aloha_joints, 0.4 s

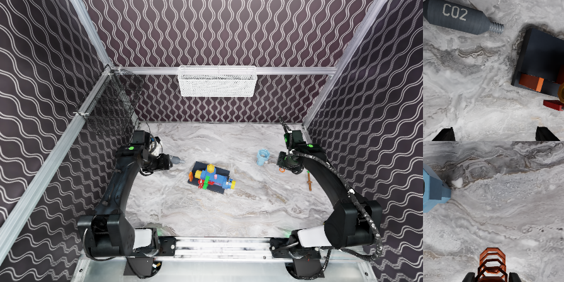R joints 6 84 70 -58 9 25, 322 -296 162, 33 -12 -94, -36 -93 -1, 25. L joints 3 78 69 -61 16 -4, 299 271 188, 35 -24 -91, 1 -97 26, 65. Camera -104 45 890, 62 1 -79, 1 -100 0
[0.047, 1.360, 1.209, -1.059, 0.281, -0.067, 0.69, 0.104, 1.463, 1.222, -1.006, 0.159, 0.442, 0.27]

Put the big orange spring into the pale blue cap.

[0.047, 1.360, 1.209, -1.059, 0.281, -0.067, 0.70, 0.161, 1.621, 1.453, -1.070, 0.140, 0.369, 0.00]
